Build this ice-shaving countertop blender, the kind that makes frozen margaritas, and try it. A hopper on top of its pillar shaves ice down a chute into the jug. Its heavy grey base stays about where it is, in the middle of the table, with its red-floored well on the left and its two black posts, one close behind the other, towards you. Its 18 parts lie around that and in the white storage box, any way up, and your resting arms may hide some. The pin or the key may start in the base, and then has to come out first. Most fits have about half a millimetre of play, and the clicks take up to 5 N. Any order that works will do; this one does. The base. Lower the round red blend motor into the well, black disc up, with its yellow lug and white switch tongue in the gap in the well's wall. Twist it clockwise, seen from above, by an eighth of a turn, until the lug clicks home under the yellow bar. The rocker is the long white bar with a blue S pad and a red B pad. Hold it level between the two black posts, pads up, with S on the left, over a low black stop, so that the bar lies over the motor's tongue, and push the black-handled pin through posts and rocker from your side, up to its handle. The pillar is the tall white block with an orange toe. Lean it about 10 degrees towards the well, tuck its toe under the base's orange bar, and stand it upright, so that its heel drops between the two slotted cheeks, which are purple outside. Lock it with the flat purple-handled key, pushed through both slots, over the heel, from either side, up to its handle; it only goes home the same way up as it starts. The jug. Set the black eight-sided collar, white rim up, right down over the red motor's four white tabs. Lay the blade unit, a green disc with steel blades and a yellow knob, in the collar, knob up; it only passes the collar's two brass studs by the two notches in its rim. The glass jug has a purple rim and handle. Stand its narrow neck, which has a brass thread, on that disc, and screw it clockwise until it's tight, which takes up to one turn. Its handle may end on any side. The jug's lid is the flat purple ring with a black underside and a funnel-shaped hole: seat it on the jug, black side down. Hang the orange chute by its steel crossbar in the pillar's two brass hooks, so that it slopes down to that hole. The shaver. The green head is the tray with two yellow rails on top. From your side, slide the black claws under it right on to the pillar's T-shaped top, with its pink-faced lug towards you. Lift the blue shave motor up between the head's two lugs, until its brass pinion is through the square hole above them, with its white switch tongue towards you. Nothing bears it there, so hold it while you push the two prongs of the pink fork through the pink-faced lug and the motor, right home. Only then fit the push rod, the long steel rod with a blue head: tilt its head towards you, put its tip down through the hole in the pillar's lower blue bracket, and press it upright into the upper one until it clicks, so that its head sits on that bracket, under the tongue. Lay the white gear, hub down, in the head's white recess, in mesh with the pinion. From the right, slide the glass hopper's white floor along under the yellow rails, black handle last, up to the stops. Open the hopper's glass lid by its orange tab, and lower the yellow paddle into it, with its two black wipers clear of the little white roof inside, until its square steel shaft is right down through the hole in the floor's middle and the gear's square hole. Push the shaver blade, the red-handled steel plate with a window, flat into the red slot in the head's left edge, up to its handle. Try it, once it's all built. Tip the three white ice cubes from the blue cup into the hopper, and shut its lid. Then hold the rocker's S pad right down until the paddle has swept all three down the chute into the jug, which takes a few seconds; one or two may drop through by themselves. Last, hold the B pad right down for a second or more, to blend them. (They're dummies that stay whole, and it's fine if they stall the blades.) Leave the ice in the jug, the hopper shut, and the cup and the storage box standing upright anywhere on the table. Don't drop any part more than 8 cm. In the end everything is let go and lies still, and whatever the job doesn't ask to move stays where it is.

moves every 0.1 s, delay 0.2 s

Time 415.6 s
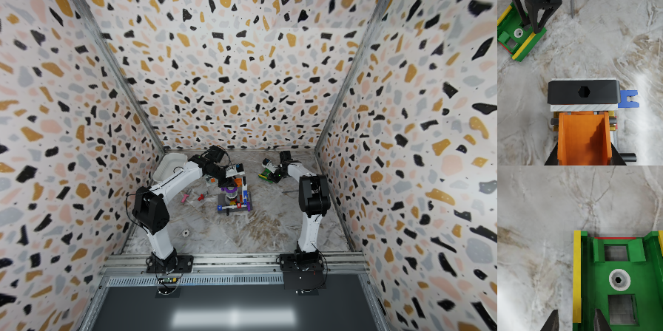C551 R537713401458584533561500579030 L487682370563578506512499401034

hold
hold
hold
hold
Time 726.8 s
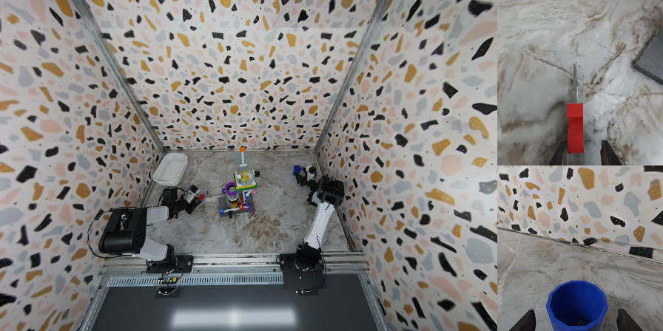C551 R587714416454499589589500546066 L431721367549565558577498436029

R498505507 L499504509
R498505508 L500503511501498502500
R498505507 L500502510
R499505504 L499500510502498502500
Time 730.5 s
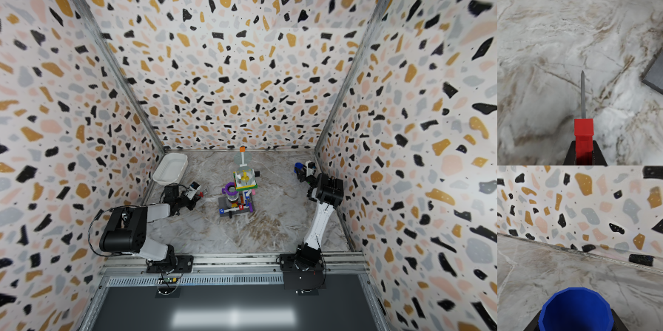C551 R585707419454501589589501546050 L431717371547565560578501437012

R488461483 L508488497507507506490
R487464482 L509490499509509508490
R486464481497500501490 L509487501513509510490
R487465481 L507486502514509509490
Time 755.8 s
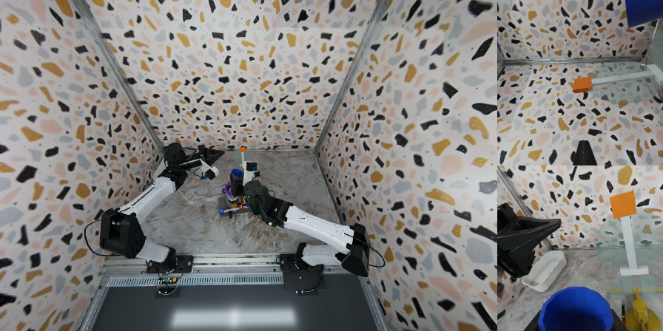C551 R490644356455519587585538536049 L475634380593498536502600500000

R501512499476499511490 L499502504
R502511499477499512490 L499501504
R502511498477499512490 L499502504
R502510497476498512490 L499502504
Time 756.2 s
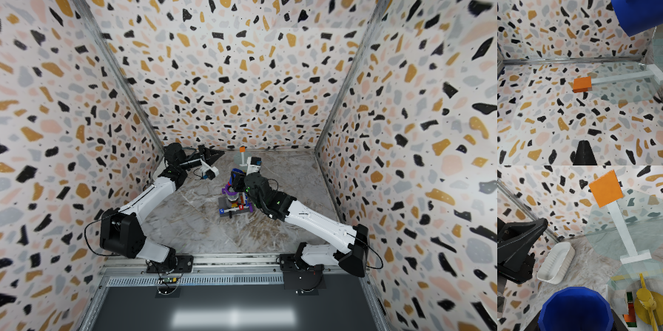C551 R491644357451530582579556526049 L475634380593498536502600500000

R501509497476498513490 L499502504
R501508497476498513490 L499501504
R501510497477498513490 L499501504
R501509497477498513490 L499501504
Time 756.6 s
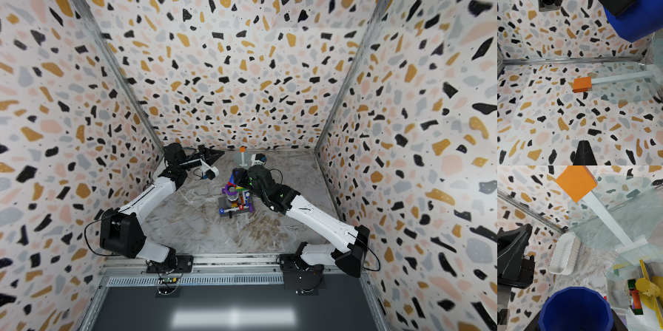C551 R492644359446539575570571513049 L475634380593498536502600500000

R501509497477498513490 L500502504
R500507497477497513490 L500502504
R500505497477497514490 L500502503
R500505496478497514490 L499501502
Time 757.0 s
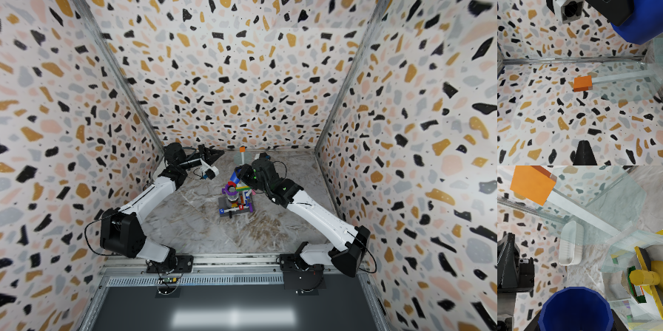C551 R493646360441546566559581497049 L475634380593498536503600500000

R500505496478497514490 L499501502
R499505495478497514490 L499501502
R499504496478497514490
R499503495480497512490
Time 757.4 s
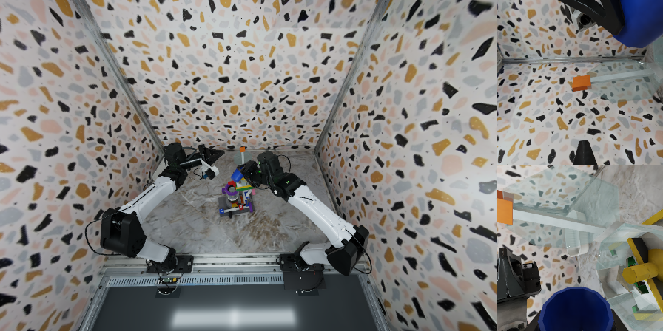C551 R495646362434549557547586480049 L475634381593498536503600499000

R499501495482497511490
R498501495484497510490
R499501495485497509490
R499501495485497509490
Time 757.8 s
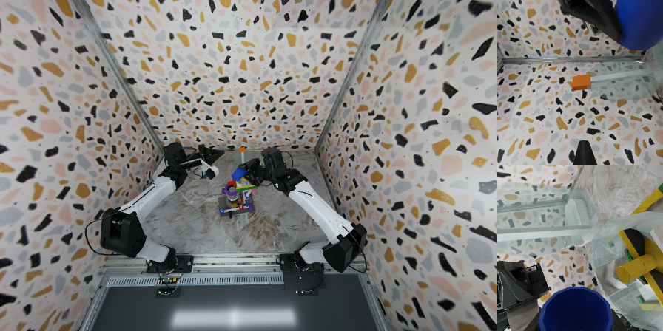C551 R495647363427549548536587465049 L475634381593498536502600499000

R500501496485498509490
R499500496486498509490
R499500496486498508490
R499500497486498509490
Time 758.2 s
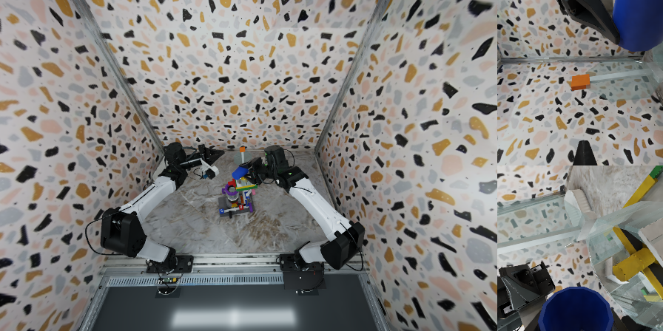C551 R496647364423548541528584454049 L475634381593498536502600499000

R500499497486498509490
R500499497486498509490
R499499497486497509490
R499499498486497509490
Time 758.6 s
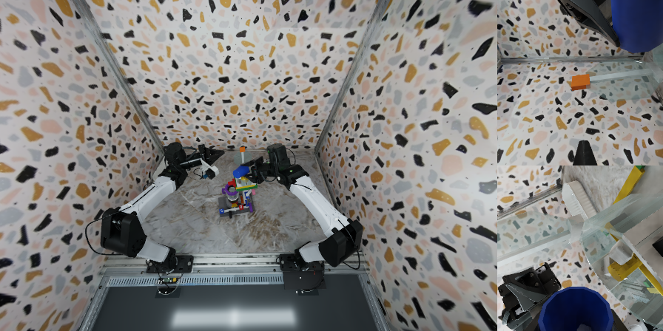C551 R497647364419546536521580444049 L475634381593498536502600499000

R499498498487497510490
R498497497491498507490
R497496496495498505490
R497499495497498503490
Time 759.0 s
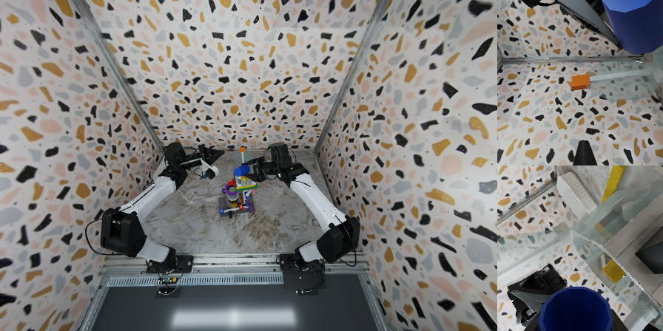C551 R497648365415544530515574434049 L475634381593498536502600499000

R498500496498498502490
R498501496
R499502497
R499502497
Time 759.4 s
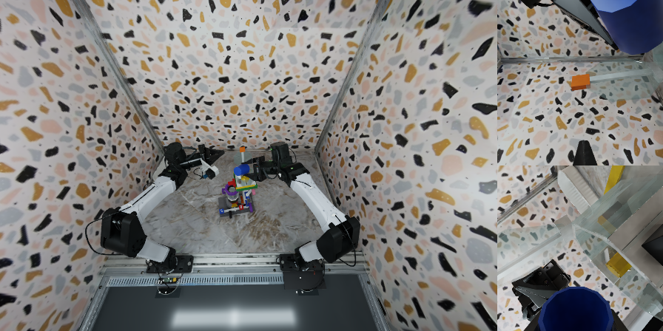C551 R497647365414542528513573433049 L475634381593498536502600499000

R499502497
R499502497
R499503497
R499502497
R500502498
R500503498
R500503498
R500503498
R500503498
R500503498
R500503498
R500503498
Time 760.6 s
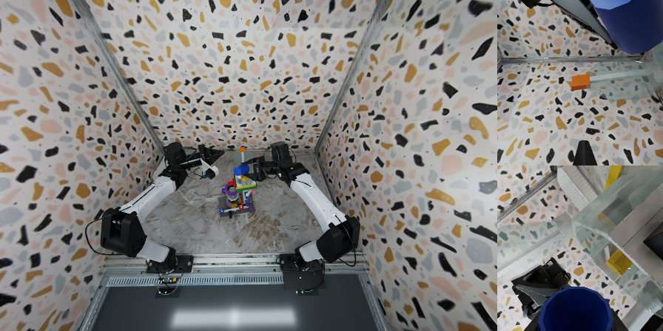C551 R497646365413541527513573433049 L475634381593498536502600499000

R500503499
R500503499
R500503499
R500503499
R500503499
R500503499
R500502499
hold
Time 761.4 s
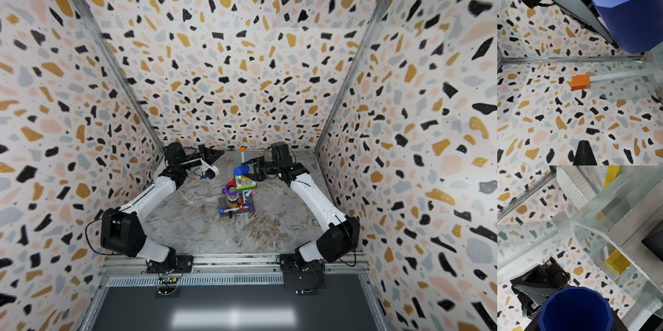C551 R497647364413541527513572432049 L475634381593498536502600499000

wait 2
R498500498506500495490
R496500496513501491490
R495499496519502486490
R496496495523502484490
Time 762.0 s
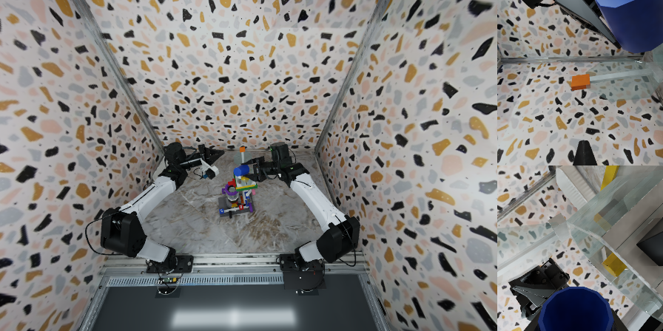C551 R496647364414542527514573433049 L475634381593498536502600499000

R507488493525504485490
R517480493526506486490
R530474493526508487490
R537473493524509487490
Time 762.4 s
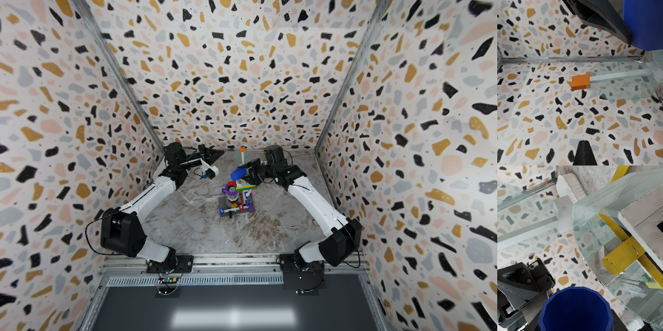C551 R494648361419548535525581447049 L475634381593498536502600499000

R532483496518507489490
R535490503517507488490
R541493510518508486490
R535496510515507488490
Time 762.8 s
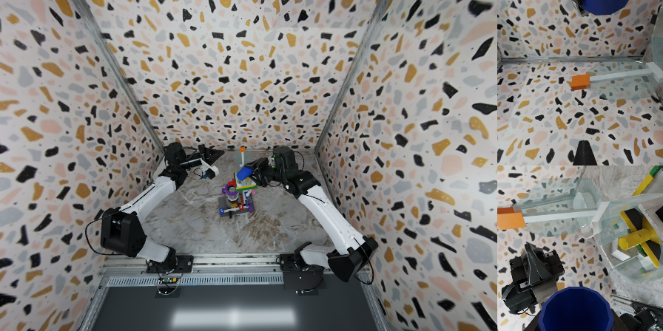C551 R502639358425545548529589464049 L475634381593498536502600499000

R533497516516505487490
R531500523518504485490
R526503523515503486490
R522505529516502486490
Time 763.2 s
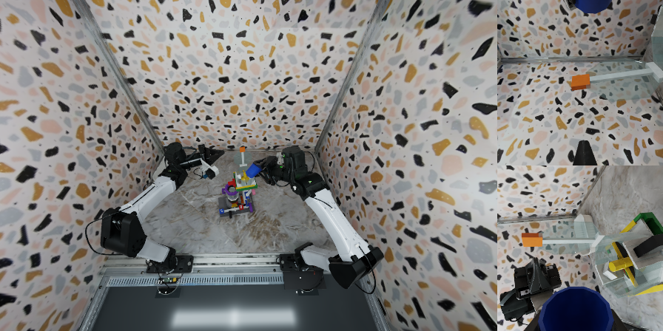C551 R513638361433545559536589474049 L475634381593498536502600499000

R520505535517501485490
R520507539517501485490
R519509542517500485490
R518508542518499485490
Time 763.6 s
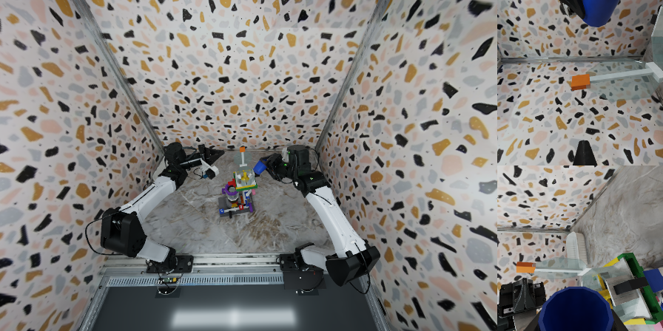C551 R520641370440546565547587483049 L475634381593498536502600499000

R518508544518499485490
R512503533515499489490
R511503532515498489490
R512505534516498488490
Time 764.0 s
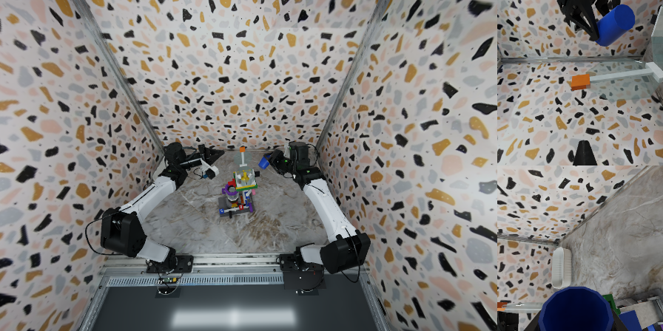C551 R526647382446546570558581491049 L475634381593498536502600499000

R515510541517499487490
R511508532514499490490
R511508532514498489490
R512506533516498488490
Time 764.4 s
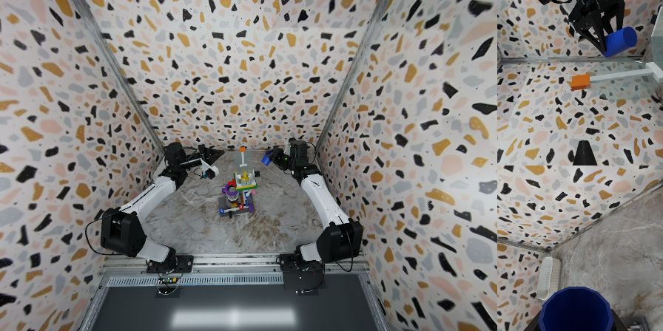C551 R530652391449544574566576500049 L475634381593498536502600499000

R514510539518499487490
R511508530514499490490
R511510530514499489490
R512509533516499488490
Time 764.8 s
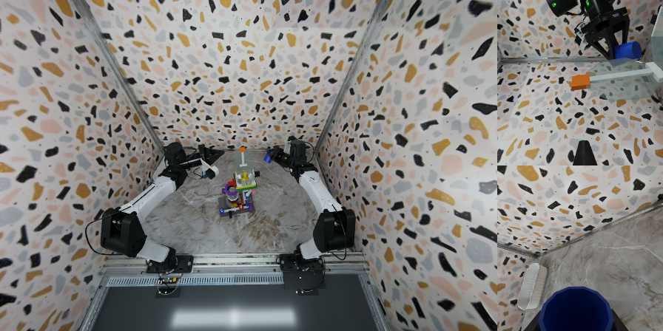C551 R533659400452542577572568508049 L475634381593498536502600499000

R514513538518499486490
R511511529514500489490
R511513528515500488490 L505500502
R513511530517501487490 L510499504
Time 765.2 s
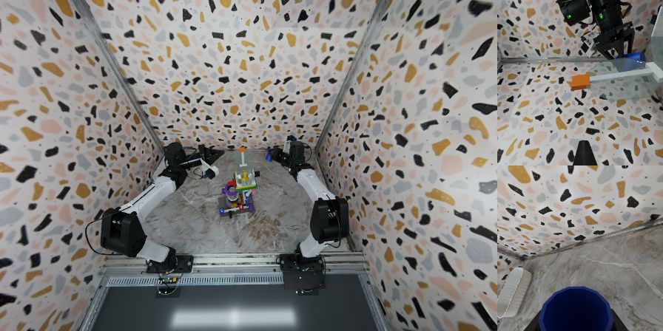C551 R536665409454540580578560515049 L475634381593498536502600499000

R515514534518502486490 L513499504
R515522534519502484490 L516500504
R515524534520503483490 L518500503
R513517529520503485490 L516500504
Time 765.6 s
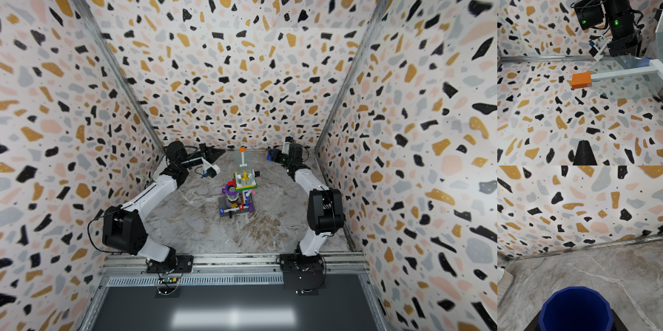C551 R539673416457536583584550522049 L477634383593498537502600499000

R512516528522504484490 L515500504
R511516528524504483490 L516500504
R510509523521504486490 L513500503
R508513519522505486490 L512500503
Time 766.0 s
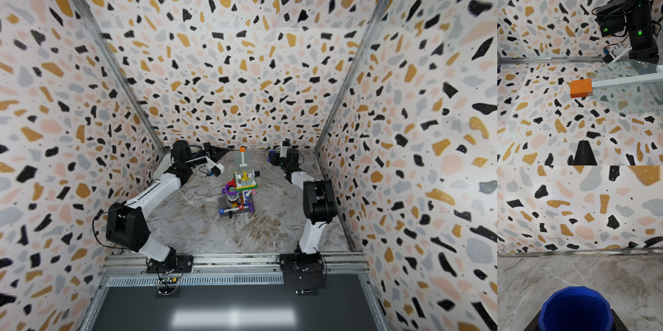C551 R541685424461530587589535528049 L481634384593498537502600499000

R505514516525506485490 L512500502
R502520513528507485490 L510501501
R499525508527508486490 L508501499
R497513504523507489490 L505501499
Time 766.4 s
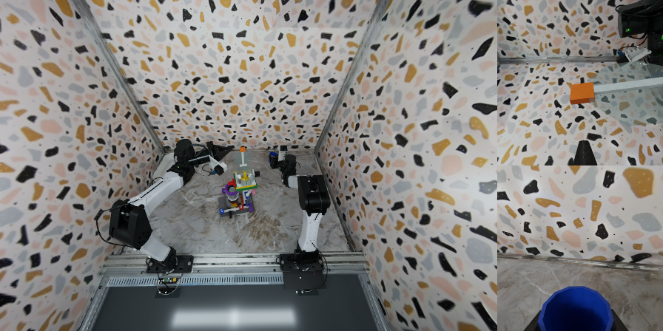C551 R543695429466520592594518530049 L484634385593498537503600499000

R499501504520505493490 L505501499
R502493505517505496490 L505501498
R504497505513504498490 L505501498
R503505504509504499490 L505501498
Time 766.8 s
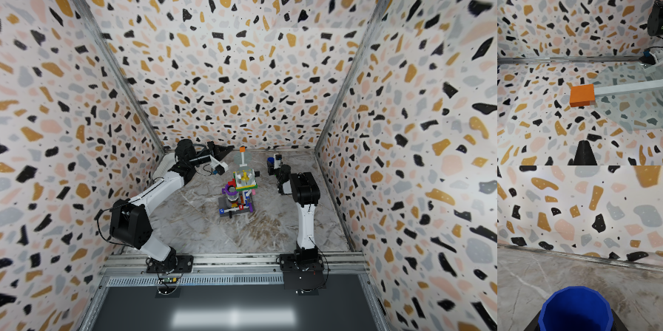C551 R541706429470510595595504530049 L484634386593498537503600499000

R502503504507503499490 L505501498
R502501504506503499490 L505501498
R501498504506503499490 L504502498
R501499504505503499490 L502502499
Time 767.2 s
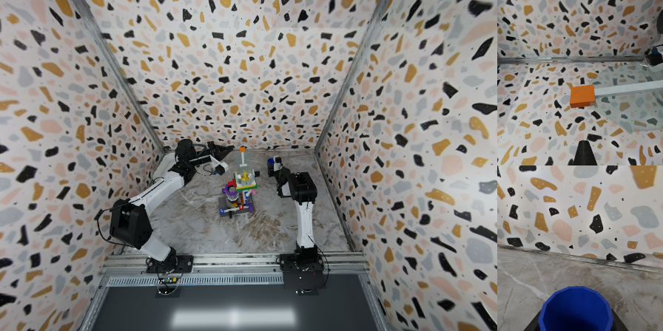C551 R542710429471506596596502529049 L484634385593498537503600499000

R501502504505503499490
R501503504504503499490
R501503505504503500490
R500499505504502500490
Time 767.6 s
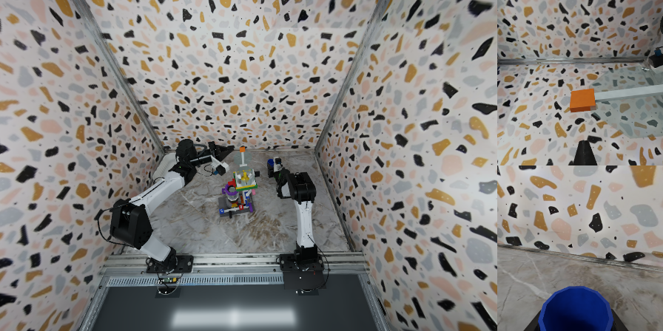C551 R542712429472505596596501528049 L485634385593498537503600499000

R500496505505502500490
R500493505505502500490
R500493505505502500490
R500493505504502500490
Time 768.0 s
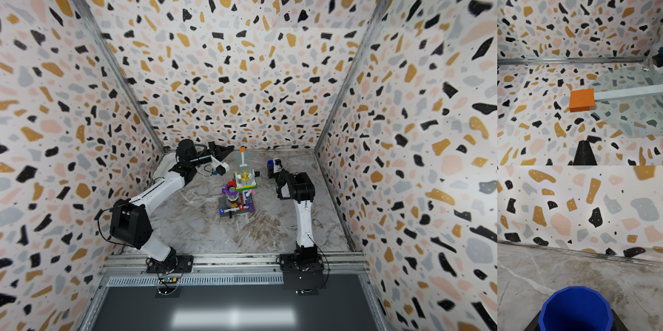C551 R542714429472505596596501528049 L485634385593498537502600499000

R500494505504502500490
R500494505504502500490
R500494505504502500490
R500494505504502500490
R500495505504502500490
R500496504503502500490
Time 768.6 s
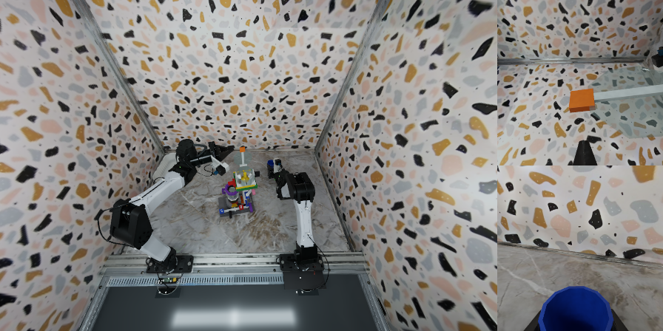C551 R542713429472504596596501528049 L485634385593498537502600499000

R500497502
R501498502
R501498502
R501498502
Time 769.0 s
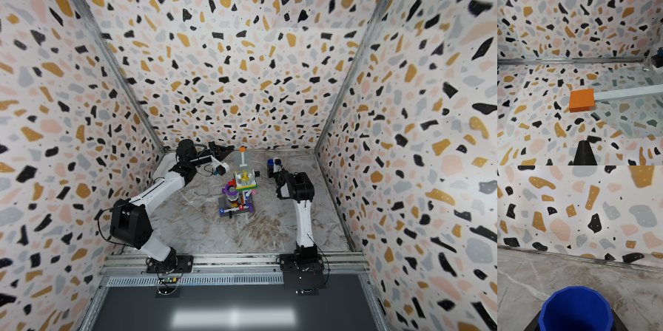C551 R542713430473502596596501527049 L485634385593498537502600499000

R501498502
R501498502
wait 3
R500503500 L509501504
R500506500 L518501507500501501500
R499509500 L525500510
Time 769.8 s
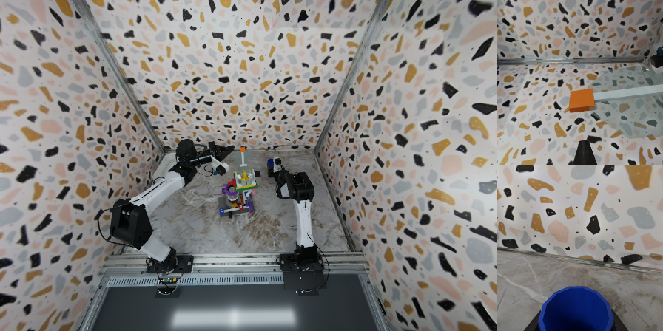C551 R542712430473502596596500527049 L485634385593498537502600499000

R499508500 L525496511
R499506500 L518490503502500501500
R500504500 L514488496502500502500
R500504500 L510488486500500504500
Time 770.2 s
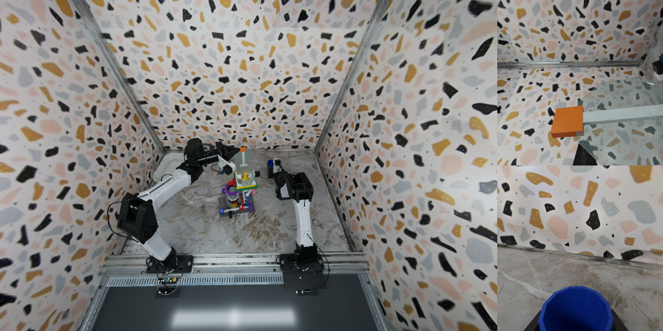C551 R542715430474502596596500526049 L493636388593500535501600497000

R500504500 L508489478499500505500
R500503500 L507490470499501506500
R500503500 L507490464498502506500
R500503499 L505493464498502506500
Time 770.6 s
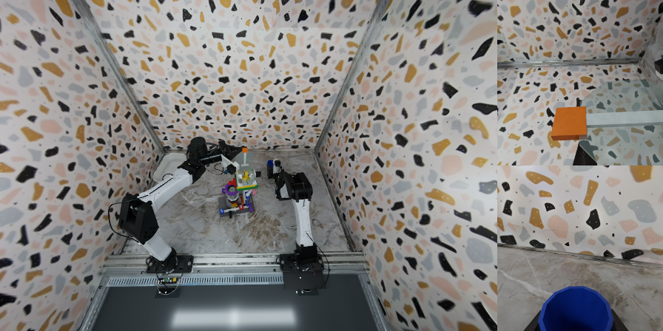C551 R542716431474501596596500526049 L496635386593504538497600497000

R500503499 L503498467498501506500
R500503499 L502504468498500507500
R500503499 L502506469498500507500
R500503499 L502508470498500507500
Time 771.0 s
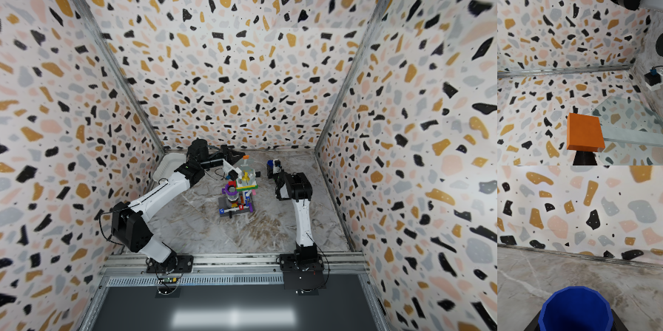C551 R542716431474501596596500526049 L499634376593511536491599495000

R500503499 L501508471498500506500
R500503499 L500510473498500506500
R500503499 L499511474499500506500
R500503499 L499513476499500506500
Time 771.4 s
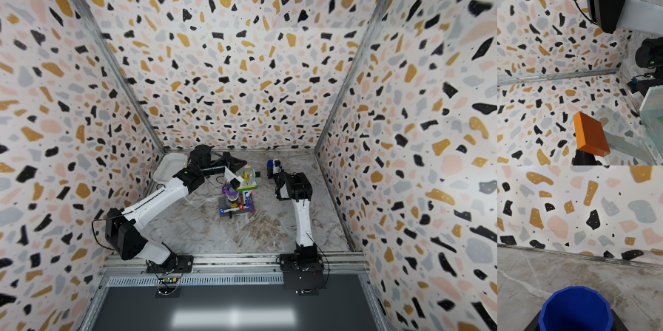C551 R542716431474501596596500526049 L500639368592519535483598492000

R500503499 L499514478499500506500
R500503499 L498515481499500506500
R500503500 L498515484499500505500
R500503500 L497508489500500503500
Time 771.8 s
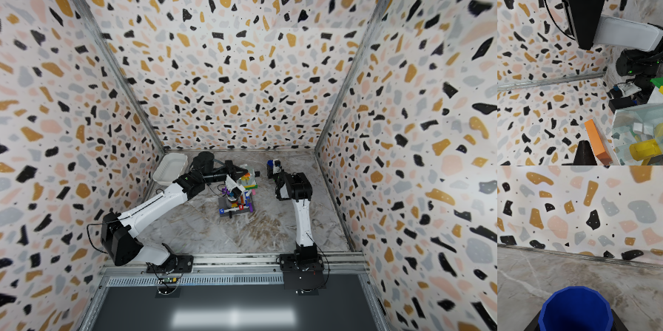C551 R542716431474501596596500526049 L502645361590527534475596489000

R500503500 L497505491501500502500
R500502500 L497503492501500502500
R500502500 L497503492
R500503500 L497503492501500501500
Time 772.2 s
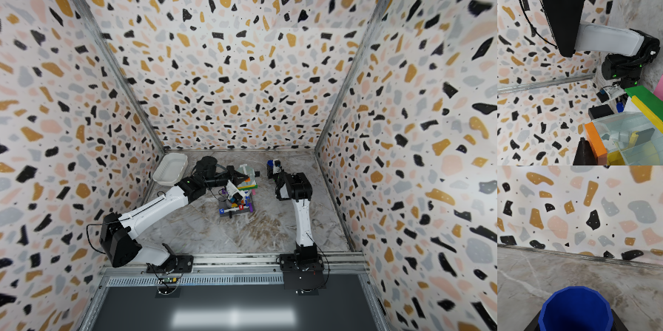C551 R542716431474501596596500526049 L502651358588533534470595487000

R500503500 L497502493
R500503500 L497499494501500500500
R500503500 L497497495
R500503500 L498500495
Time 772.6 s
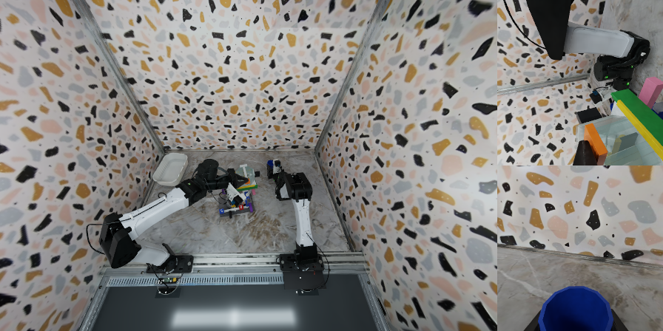C551 R542716431474501596596500526049 L502655357587535534468594486000

R500502500 L498503495500501501500
R500502500 L497503495
R500502500 L497503495
R500502500 L497503495
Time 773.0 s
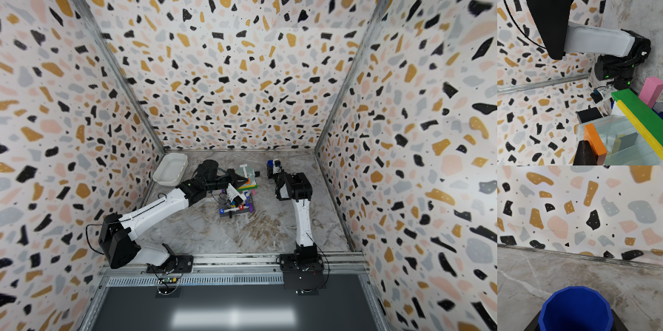C551 R542716431474501596596500526049 L502655357587535534468594487000

R500502500 L497503495
R500502500 L497503495
R500502500 L498503495
R500502500 L499503496
R500502500 L499503497
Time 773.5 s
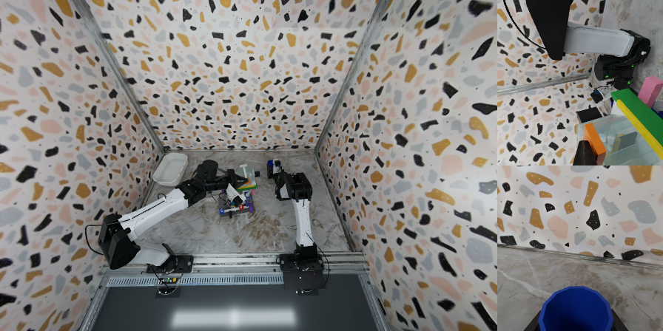C551 R542716431474501596596500526049 L501655357587534534468594488000

R500502500 L499503497
R500502499 L499503497
R500502500 L499503498
R500502500 L499503498
R500502500 L499503498
R500502500 L499503498
R500502500 L499503498
R500502500 L499502498
R500502500 L499503498
R500502500 L499503498
R500502500 L500503498
R500502500 L500503498
R500502500 L500502498
R500502500 L500502498
R500502500 L500502498
L500503498
L500502498
R501500500500500500523 L497495499500500499500
R502498501500500500523 L494488499
R502498501500500500521 L484483495500500498500
